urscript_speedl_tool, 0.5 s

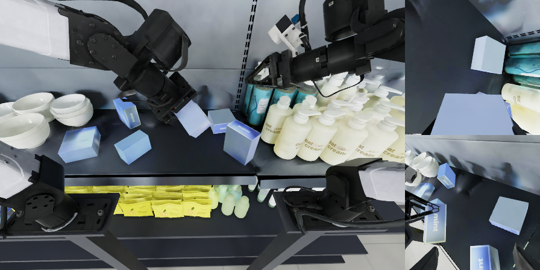R 140 171 398, -70 51 49, 70 37 62, 73. L -43 243 381, 36 74 57, 72 -60 33, 57. Camera 404, 1 66 75, 100 -1 0

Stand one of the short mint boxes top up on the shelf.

speedl(in_tool([-0.042, -0.094, 0.052, 0.41, -0.13, -0.03]), a=5) # right
rq_move(56) # right
speedl(in_tool([0.019, 0.022, -0.041, -0.31, 0.19, -0.18]), a=5) # left
rq_move(114) # left
